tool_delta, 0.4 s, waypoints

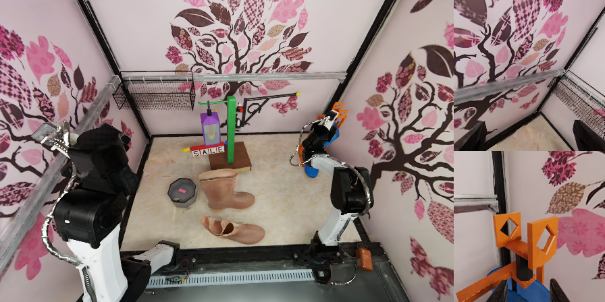R 500 575 657, 74 -16 66, 67 1 -75, 37. L -335 327 297, -74 11 66, 59 -37 72, 88. Camera 911, 0 77 64, 100 0 0

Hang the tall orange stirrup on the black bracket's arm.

R495495507503499499501 L500500500500500500501
